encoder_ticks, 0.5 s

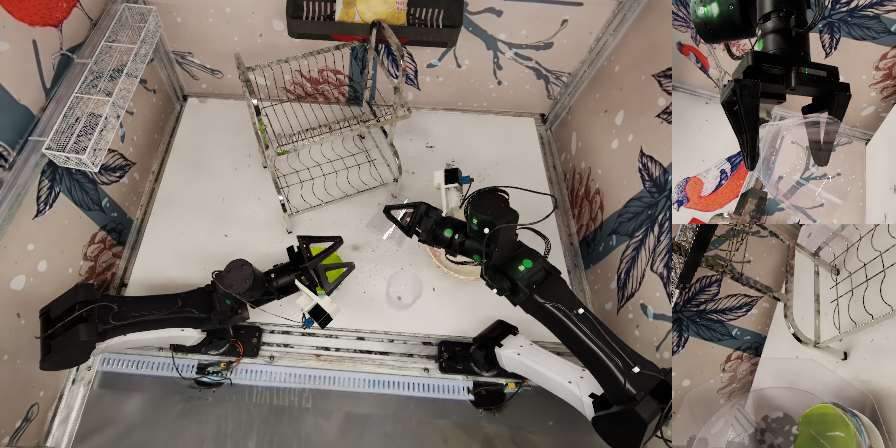R joints 38 47 43 -15 -20 52, 210 -71 277, 48 82 -32, 30 -49 -82, 72. L joints -67 43 8 48 0 79, 122 32 264, 40 -89 22, -9 -28 -96, 90. Camera -176 32 951, 47 2 -88, 7 -100 1
2485,2586,2537,1874,1821,2635,72,1289,2533,2138,2597,2043,2945,90

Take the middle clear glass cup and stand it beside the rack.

2487,2566,2572,1779,1726,2831,32,1289,2533,2138,2597,2043,2945,90
